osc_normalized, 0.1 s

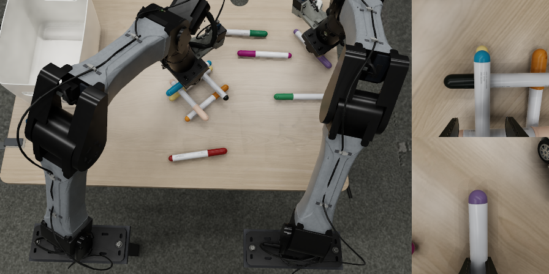R 491 -298 14, 19 14 -97, 61 -79 1, 13. L 385 5 56, 13 -16 -98, -74 -67 0, 44. Camera -26 -45 855, 31 1 -95, 3 -100 0

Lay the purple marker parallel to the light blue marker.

[0.009, -0.003, 0.046, -0.002, -0.030, 0.000, 0.82, 0.003, -0.003, 0.058, -0.018, -0.030, 0.000, 0.01]
